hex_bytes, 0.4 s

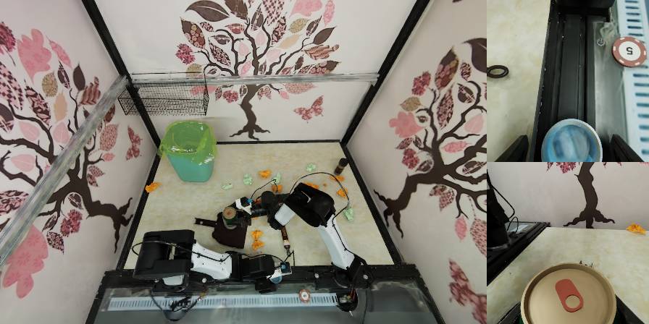R -74 798 353, -98 3 -18, -18 -1 98, 64. L 109 862 139, 66 75 4, 6 1 -100, 71. Camera 888, -1 77 63, 100 1 0

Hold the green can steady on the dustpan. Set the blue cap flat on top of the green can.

8008008007FD7F980365C7F5800812800800800382
